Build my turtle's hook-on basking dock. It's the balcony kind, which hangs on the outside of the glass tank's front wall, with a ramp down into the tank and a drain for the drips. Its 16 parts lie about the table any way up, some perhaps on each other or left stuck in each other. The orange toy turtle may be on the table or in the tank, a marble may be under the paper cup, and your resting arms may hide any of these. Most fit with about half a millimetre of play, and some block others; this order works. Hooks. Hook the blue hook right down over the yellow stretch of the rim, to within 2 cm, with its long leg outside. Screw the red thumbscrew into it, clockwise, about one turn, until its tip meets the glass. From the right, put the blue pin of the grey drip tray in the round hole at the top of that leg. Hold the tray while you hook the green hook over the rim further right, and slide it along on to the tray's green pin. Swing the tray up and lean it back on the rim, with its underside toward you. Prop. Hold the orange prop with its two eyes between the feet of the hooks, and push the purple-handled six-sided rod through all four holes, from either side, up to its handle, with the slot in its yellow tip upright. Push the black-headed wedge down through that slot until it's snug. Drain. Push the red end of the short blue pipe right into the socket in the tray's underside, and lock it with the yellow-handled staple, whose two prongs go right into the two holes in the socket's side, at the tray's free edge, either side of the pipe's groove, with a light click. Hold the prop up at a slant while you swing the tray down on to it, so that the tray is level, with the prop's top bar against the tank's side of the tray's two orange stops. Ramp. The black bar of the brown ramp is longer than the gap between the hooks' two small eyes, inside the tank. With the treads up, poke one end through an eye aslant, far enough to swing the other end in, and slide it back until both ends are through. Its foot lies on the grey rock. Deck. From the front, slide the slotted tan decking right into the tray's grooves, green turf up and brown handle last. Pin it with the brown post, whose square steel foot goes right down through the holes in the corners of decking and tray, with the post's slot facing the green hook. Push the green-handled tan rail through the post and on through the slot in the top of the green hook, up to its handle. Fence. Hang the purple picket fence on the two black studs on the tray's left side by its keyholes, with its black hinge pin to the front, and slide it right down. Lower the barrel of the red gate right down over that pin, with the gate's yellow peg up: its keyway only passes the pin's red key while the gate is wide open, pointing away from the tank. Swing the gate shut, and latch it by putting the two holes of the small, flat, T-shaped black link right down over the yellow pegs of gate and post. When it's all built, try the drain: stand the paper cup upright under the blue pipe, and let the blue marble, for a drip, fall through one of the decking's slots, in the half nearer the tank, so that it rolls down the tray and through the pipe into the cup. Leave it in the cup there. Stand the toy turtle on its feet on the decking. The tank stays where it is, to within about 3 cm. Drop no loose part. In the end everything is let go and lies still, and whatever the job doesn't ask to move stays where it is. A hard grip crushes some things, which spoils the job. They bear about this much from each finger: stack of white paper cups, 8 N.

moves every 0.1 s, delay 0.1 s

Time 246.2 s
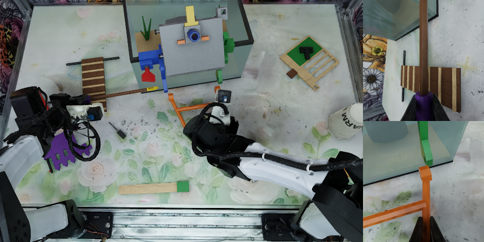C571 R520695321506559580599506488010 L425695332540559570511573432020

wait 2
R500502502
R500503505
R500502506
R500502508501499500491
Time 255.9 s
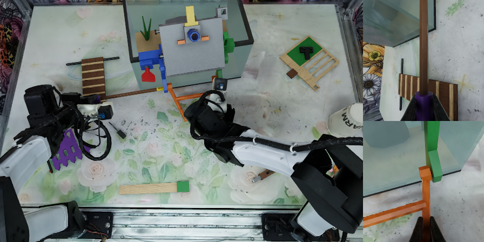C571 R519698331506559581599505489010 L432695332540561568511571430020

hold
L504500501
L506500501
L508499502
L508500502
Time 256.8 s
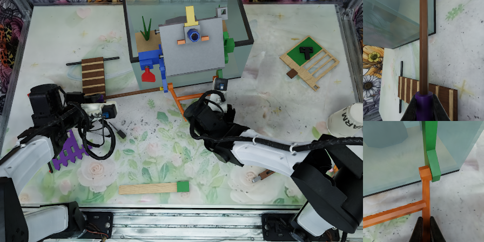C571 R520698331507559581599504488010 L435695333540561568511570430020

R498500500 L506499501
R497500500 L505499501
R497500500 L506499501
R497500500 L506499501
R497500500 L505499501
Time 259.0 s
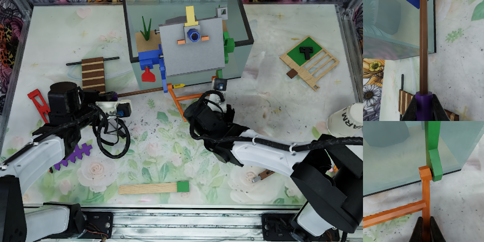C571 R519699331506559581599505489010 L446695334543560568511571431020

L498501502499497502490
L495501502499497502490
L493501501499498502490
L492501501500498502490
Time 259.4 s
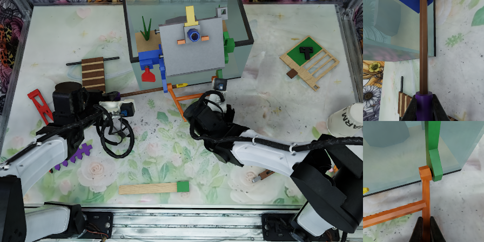C571 R519699331506559581599505489010 L447695334542560568511571431020

L492501501500498502490
L492501501500498502490
L492501501500498502490
L493501501
L494501501
L494501501
L495501501
L496501500
L496501500
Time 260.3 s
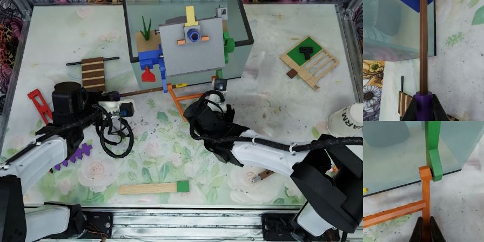C571 R519699331506559581599505489010 L447695334542560568511571431020

L496501500
L497501500
L497501500
L497501500
L498501500
L498501500
L498501500
L498501500
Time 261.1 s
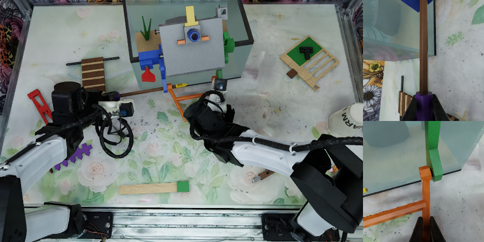C571 R519699331506559581599505489010 L446695334542560568511571431020

L498501500
L498501500
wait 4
L503501501
L508501502
L513501503
L515501504
L512502503
L512502503
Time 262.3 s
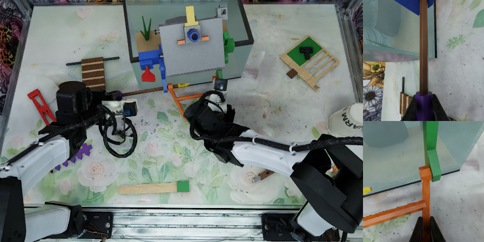C571 R519699331507558581599504489010 L449694334540560569510572431020

L512502503
L513502503
L514502504
L514503504
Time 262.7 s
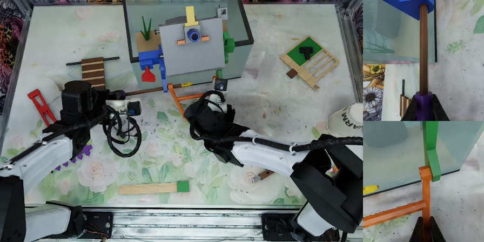C571 R519699331507558581599504489010 L451694335540561569510572431020

L514502504
L511502503
L508502502
L507502502
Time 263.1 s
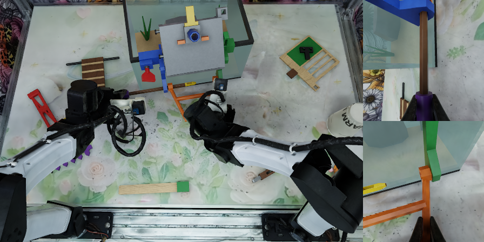C571 R519699331507558581599505489010 L454694335540561569510572431020

L506502502
L506502502
L506502502
L505502501
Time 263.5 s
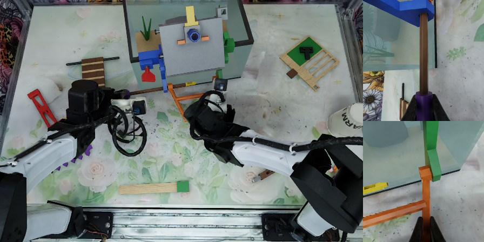C571 R519699331506559581599505489010 L455694335540561569510572431020

L503501500
L502501500
hold
hold
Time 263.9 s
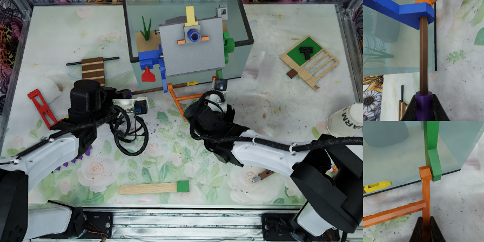C571 R519699331506559581599505489010 L455695335541560569511571431020

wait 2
L505500500
L510500501
L514500502
L515499503
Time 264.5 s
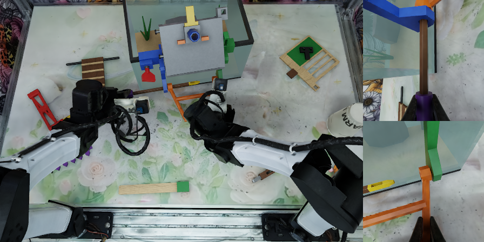C571 R519699331506559581599505489010 L458695336541560569511571431020

L514499502
L512499502
L510499501
L510499501
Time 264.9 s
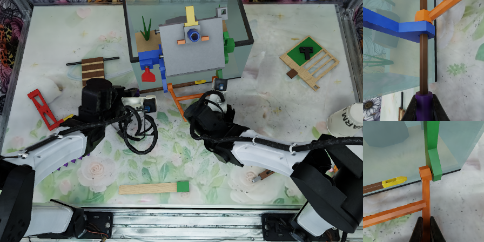C571 R519699331506559581599505489010 L462695337540560569511571431020

L509499501
L510499501
L508499501
L505499500
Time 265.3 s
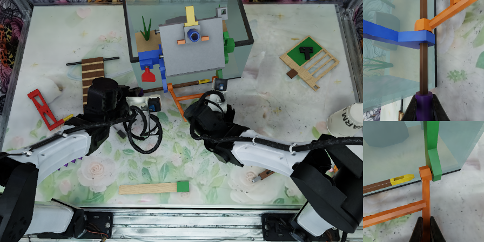C571 R519699331506559581599505489010 L464695337540560569511571431020

L503499500
L502499500
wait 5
L500501500500501499490
L499502502500503498490
L501502502500503498490
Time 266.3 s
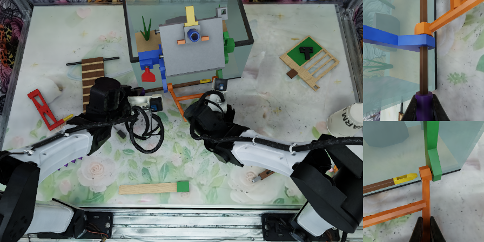C571 R519699331506559581599505489010 L465695337540560569511571431020

L502502501
L503501500
L503501500
L503501500
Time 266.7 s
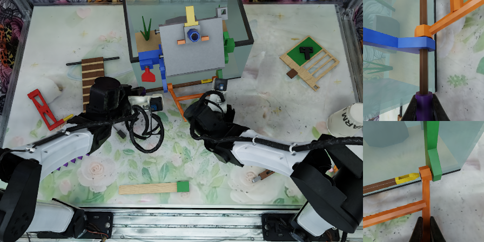C571 R519699331506559581599505489010 L466695338542560568511571430020

L504501500
L503501500
L503501501
L502501500
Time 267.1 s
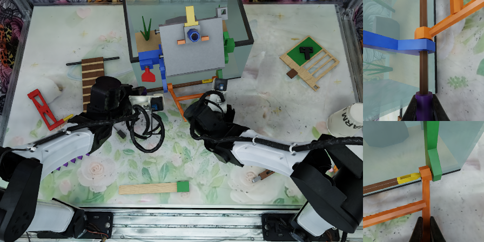C571 R519699331506559581599505489010 L467695338543560568511571430020

hold
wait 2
L501501500
L502501500
L504501501
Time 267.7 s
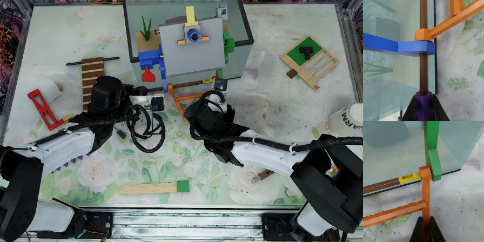C571 R519699331506559581599505489010 L467695338543560568511571431020

L505501501
L505501501
L505501501
L504501500
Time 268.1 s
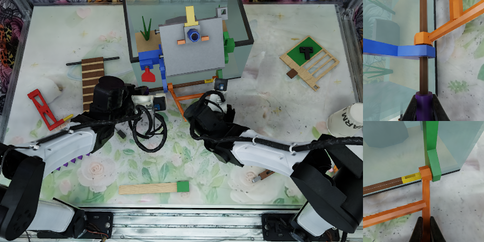C571 R519699331507558581599505488010 L468695338543560568511571431020

L503501500
L502501500
L502501500
hold
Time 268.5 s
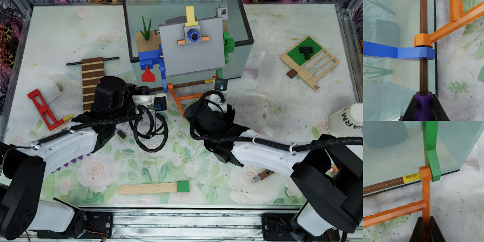C571 R519699331507558581599505488010 L469695338543560568510572431020

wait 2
R499504501507500502491
R499508502514500503491
R499510503519500504491
R497510505520500504491
R497509505518500504491 L498501499
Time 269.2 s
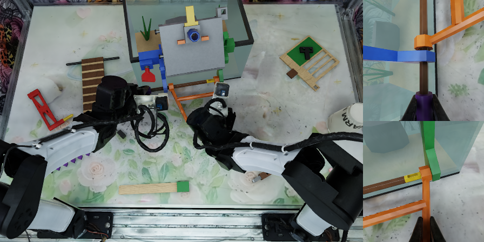C571 R520701332506546588599509489010 L470695338543560568510571431020

R497508505517500504491
R498508505517500504491
R498508505517500504491
R499506504512500503491
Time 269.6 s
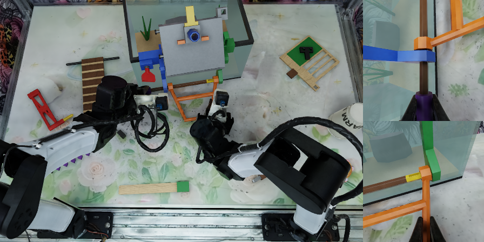C571 R519703333505531595599513491010 L470695338543560568510571431020

R500503503508499502491
R501501502504499501491
R501502501
R501502501
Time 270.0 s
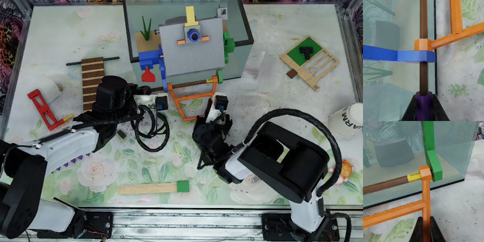C571 R518703333505526597599513492010 L470695338543560568511571430020

R501502501
R501502500
hold
hold
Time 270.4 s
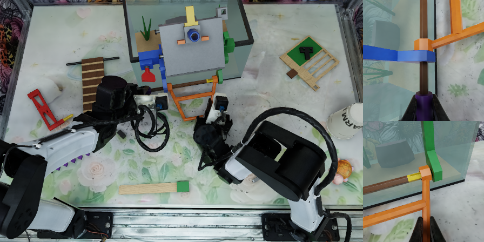C571 R518703334504524597599513493010 L470695338543560568511571430020

hold
hold
hold
R500501500499500501516
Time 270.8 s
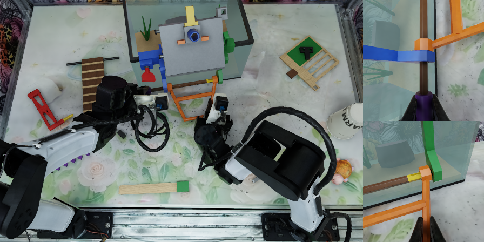C571 R519704334504524597599514493010 L470695338543560568511571430020

R500501500499501501516
R501501500499501500513
R503503499
R503503500498501497500
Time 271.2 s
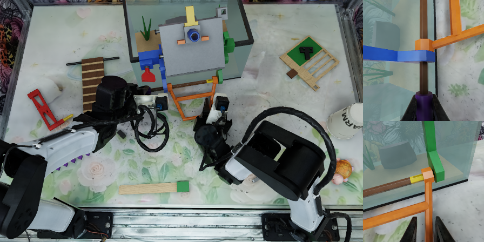C571 R518703334502523597598517494025 L470695338543559568510572431020

R503503500498501497500
R502501493499501497500
R501498487
R503496488
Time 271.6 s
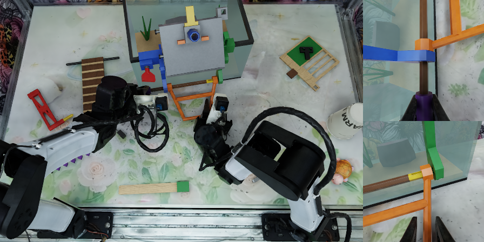C571 R518704333502525597599515494025 L469695338543559568510572431020

R503494486
R504494487
R504495487
R504495488
